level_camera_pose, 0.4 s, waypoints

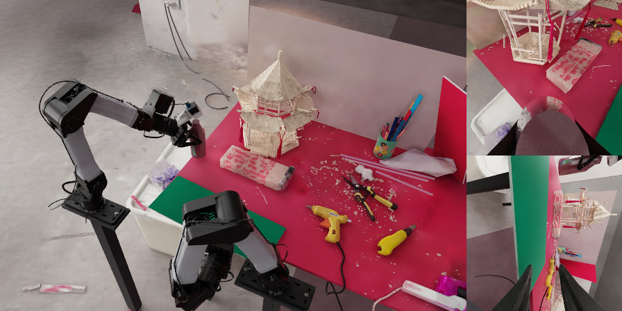R -21 1004 635, 28 33 90, 14 -94 30, 41. L -130 957 1029, 78 60 21, 26 -1 -97, 55. Camera 1062, 0 71 70, 100 0 0
R495751409528533590514406530041 L468739507578560521526499403055

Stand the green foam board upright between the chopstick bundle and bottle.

R491759405530511595505401510041 L468739507578560520526499403042
